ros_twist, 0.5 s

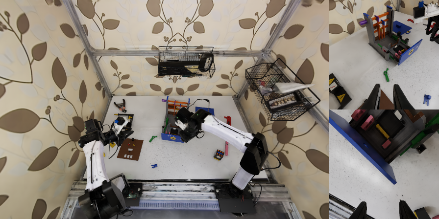R 254 -48 154, 12 11 -99, 58 -81 -2, 42. L 247 265 242, 57 -70 -43, -78 -63 0, 20. Camera -127 70 889, 63 1 -78, 1 -100 -1

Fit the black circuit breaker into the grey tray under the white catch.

right_twist: {linear: {x: -0.052, y: -0.118, z: -0.022}, angular: {x: -0.03, y: -0.01, z: -0.60}}
right_gripper: {position: 0.053}
left_twist: {linear: {x: 0.000, y: 0.000, z: 0.000}, angular: {x: 0.00, y: 0.00, z: 0.00}}
left_gripper: {position: 0.020}
